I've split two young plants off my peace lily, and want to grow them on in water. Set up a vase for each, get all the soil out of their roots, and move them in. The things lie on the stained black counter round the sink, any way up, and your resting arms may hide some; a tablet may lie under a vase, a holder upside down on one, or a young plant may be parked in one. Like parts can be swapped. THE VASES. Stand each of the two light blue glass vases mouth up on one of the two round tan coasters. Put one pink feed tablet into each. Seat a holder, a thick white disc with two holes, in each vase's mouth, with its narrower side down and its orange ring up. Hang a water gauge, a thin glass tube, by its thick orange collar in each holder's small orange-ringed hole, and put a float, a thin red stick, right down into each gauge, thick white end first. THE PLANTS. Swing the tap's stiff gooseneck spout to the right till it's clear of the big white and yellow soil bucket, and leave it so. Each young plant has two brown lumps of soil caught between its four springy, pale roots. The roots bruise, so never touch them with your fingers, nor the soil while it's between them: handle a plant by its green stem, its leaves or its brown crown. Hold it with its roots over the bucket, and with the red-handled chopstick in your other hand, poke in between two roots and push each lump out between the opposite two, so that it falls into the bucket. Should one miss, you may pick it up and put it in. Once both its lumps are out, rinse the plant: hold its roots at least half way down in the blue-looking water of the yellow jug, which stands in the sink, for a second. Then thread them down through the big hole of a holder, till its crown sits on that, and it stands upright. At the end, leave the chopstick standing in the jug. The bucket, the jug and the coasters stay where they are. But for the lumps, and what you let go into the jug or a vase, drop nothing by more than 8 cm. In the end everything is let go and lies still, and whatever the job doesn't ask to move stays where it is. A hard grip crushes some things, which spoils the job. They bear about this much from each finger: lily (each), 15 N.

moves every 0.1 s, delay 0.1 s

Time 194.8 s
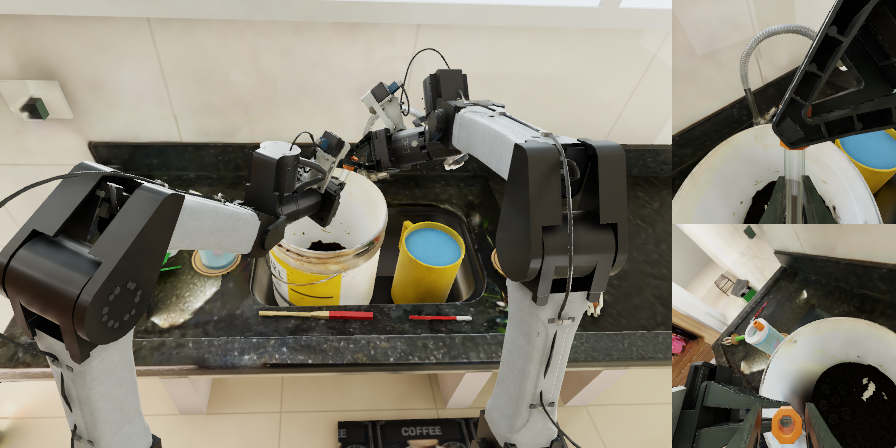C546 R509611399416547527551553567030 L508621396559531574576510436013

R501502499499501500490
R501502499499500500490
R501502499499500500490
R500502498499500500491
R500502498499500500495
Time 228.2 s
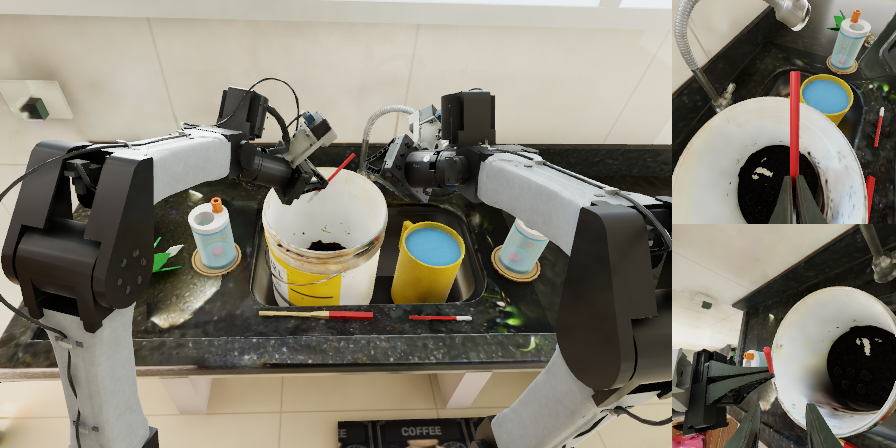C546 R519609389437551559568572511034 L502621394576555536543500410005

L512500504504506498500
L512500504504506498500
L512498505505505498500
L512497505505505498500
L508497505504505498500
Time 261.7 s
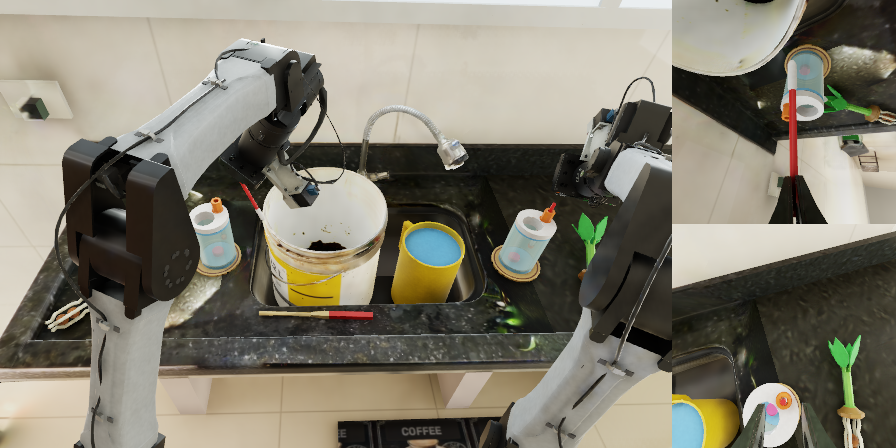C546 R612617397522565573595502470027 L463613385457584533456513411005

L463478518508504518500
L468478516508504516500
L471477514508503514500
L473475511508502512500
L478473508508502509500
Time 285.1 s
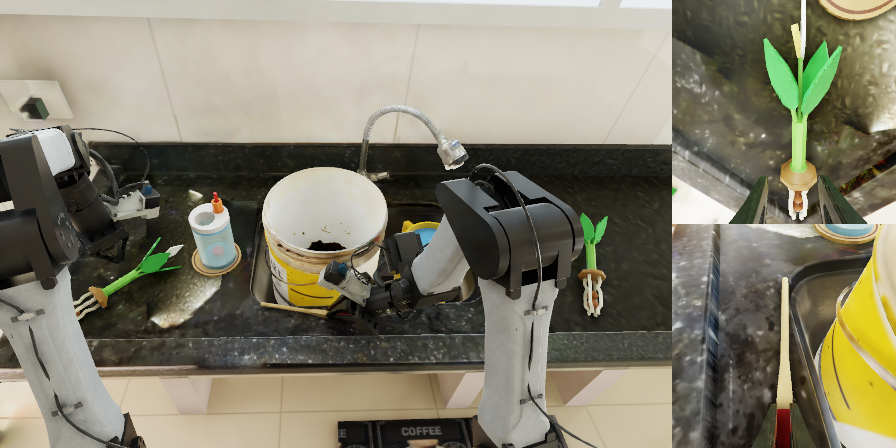C546 R503673358422561513517501599010 L403654374503600506571502429037

L502509496
L501503500
hold
hold
hold
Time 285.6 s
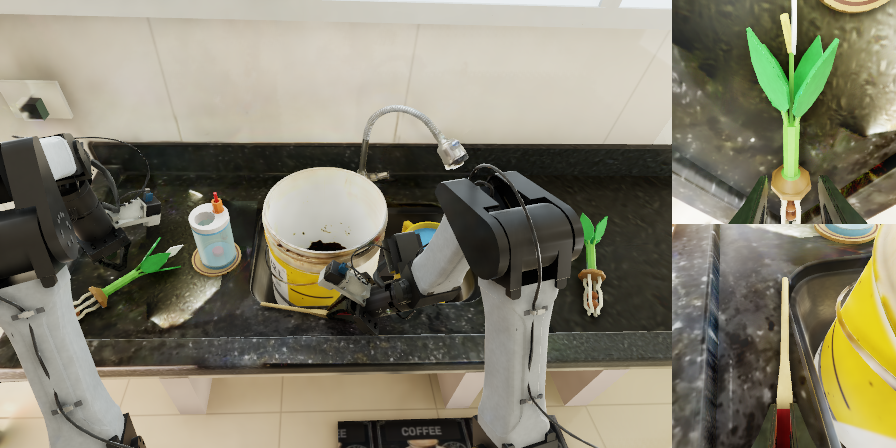C546 R503673358422561513517501599010 L404657373506600503571498430037

L501512501
L502522502
L504522499
L505521497
L504516500
L503514501
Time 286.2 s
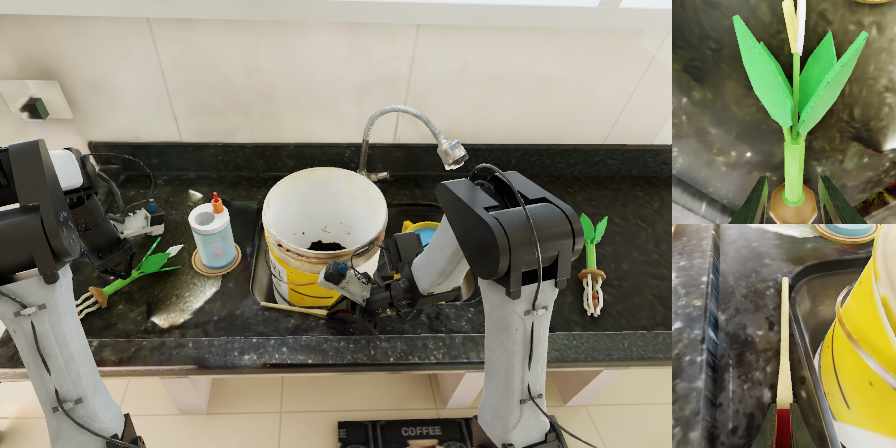C546 R503673358422561513517501599010 L403665373505600504572499430037

L504510500
L504509500499501499495
L503508500500501500495
L503509500500501500495
L504509499
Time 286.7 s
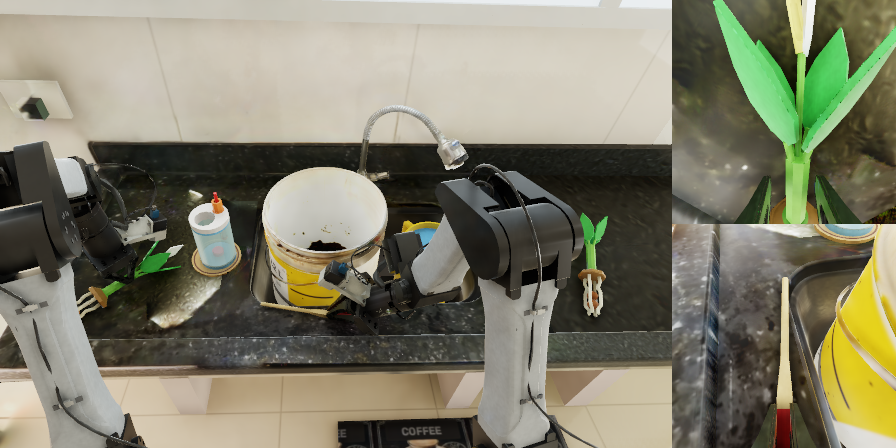C546 R503673358422561513517501599010 L403669374505600504572499431032

L504509500
L503506500
L503504500
L503501501499501500495
L503501501499501500495
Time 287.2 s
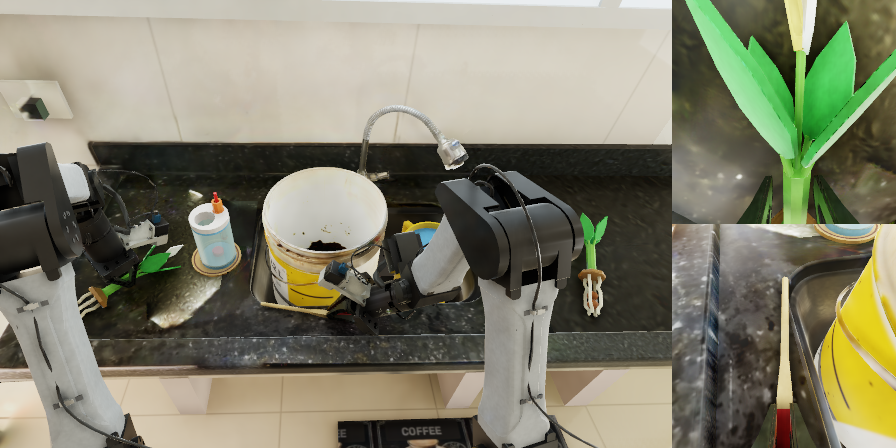C546 R503673358422561513517501598010 L404672373506600504572499431029

L503501501500501500495
L502500501500501500495
L502499501500501500495
L502499501500501500495
L501500501
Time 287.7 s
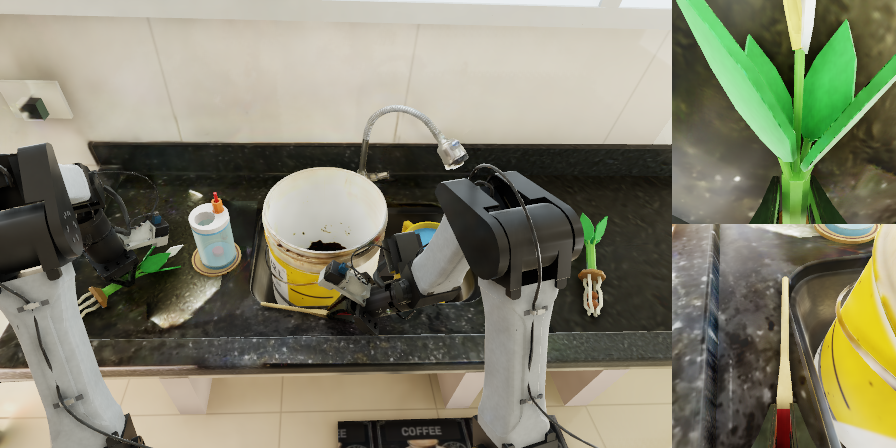C546 R503673358422561513517501598010 L404672373506600504572498431020

hold
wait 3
L500501501
hold
hold
L500499501500500500495
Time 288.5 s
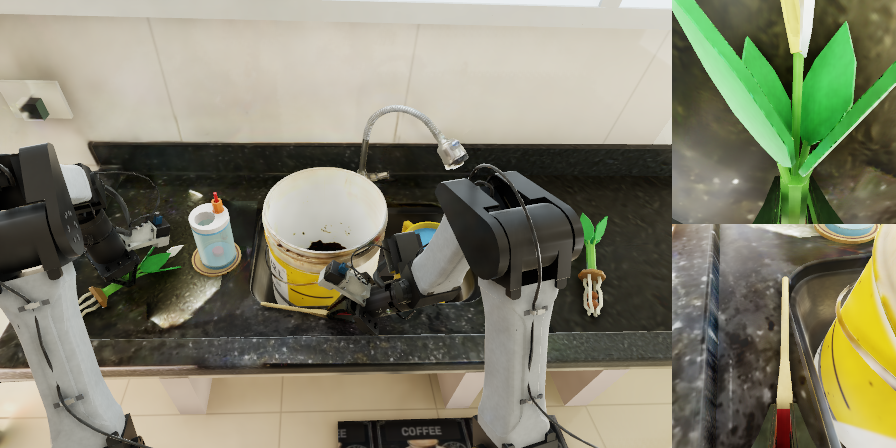C546 R503673358422561513517501598010 L404673373506600503572498430018

L500499501500500500495
hold
hold
L499499502
hold
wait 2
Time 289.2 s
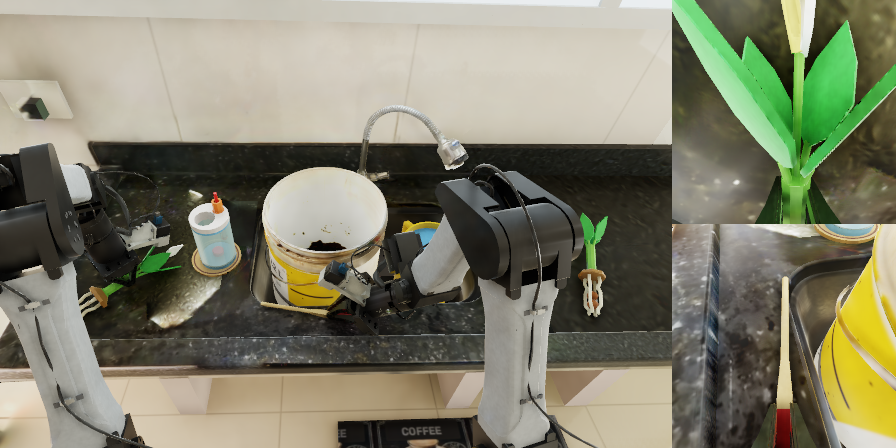C546 R503673358422561513517501598010 L404673373506600503572498430016

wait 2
R501489499 L500483500
R503477499500501500490 L500467500
R507467495501503500490 L499453502
R509461492503504501490 L497443506505500502500
R511462489503505503490 L496436508507500503500
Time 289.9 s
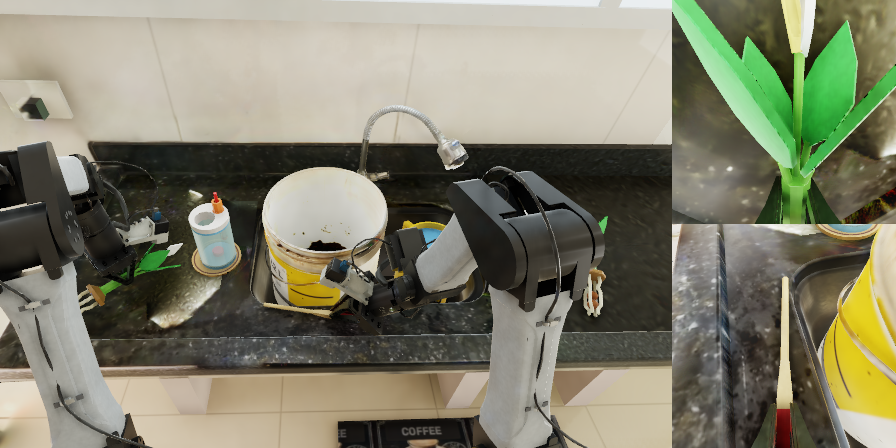C546 R505669355425565513520503598010 L405667371509600497571492430016

R513466487502506503490 L496433509508500504500
R511474488501505503490 L496444507507500503500
R510477488501504503490 L498447506506500502500
R510478488501504503490 L501446504505500501500
R510479487501504503490 L501445504506500501500
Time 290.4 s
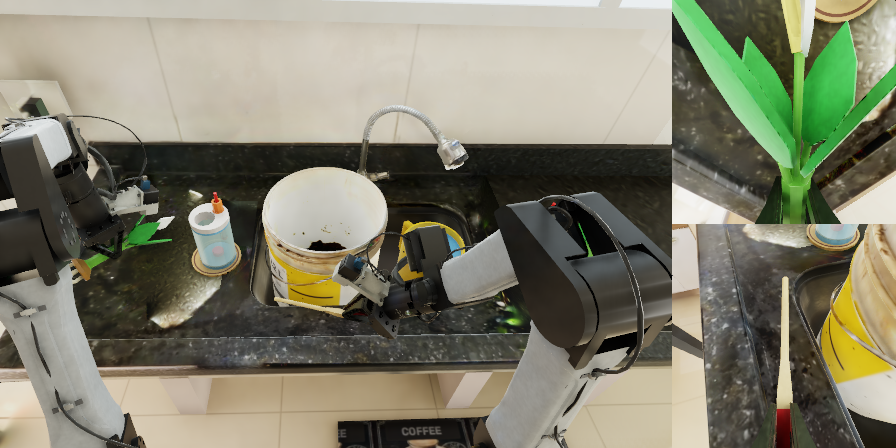C546 R511659349427565519527502596010 L405649373509600499571493430016

R510478487502505504490 L511447508509500498500
R511478487501505504490 L521449509510499494500
R510480487501505503490 L527453509510499491500
R508480489501505503490 L532455510511498488500
R508480489501505503490 L535456509511497486500
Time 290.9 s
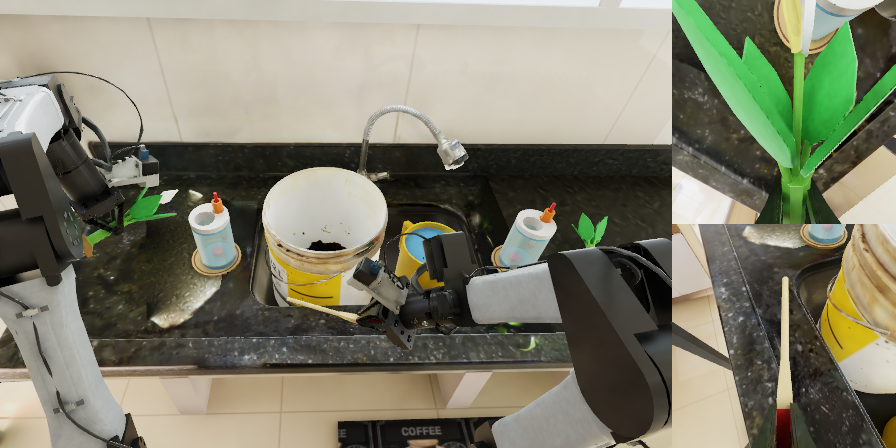C546 R516653343429566525535502594010 L411636375516599502570490429016

R508482489501505503490 L536458508511497486500
R508481490501505503490 L537456509512496485500
R508481490501505503490 L539453507512496484500
R508481491501505503490 L538453506511496484500
R507481492501506503490 L538450505511497484500
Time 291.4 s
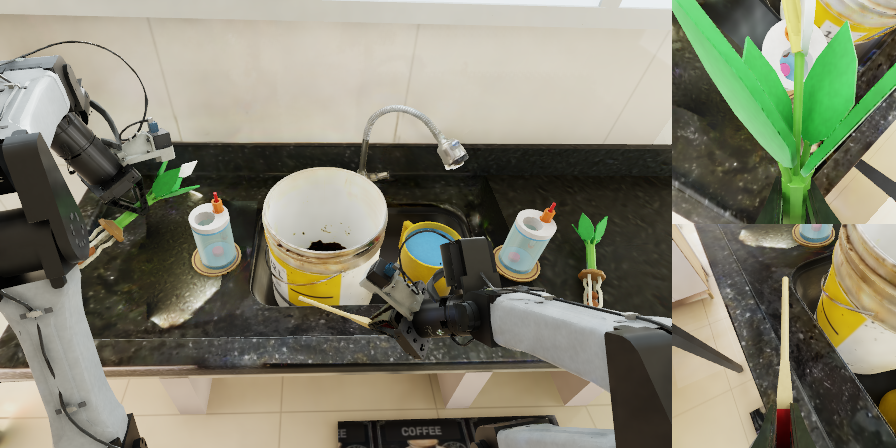C546 R521648338432567531543502590010 L424626379535593511569482430016

R507482491501506503490 L538449504511497484500
R507482491501506503490 L537448503511497484500
R507481492501507502490 L537446501511497483500
R507480493501508502490 L537445500510497483500
R507480494501508502490 L537445499510497483500
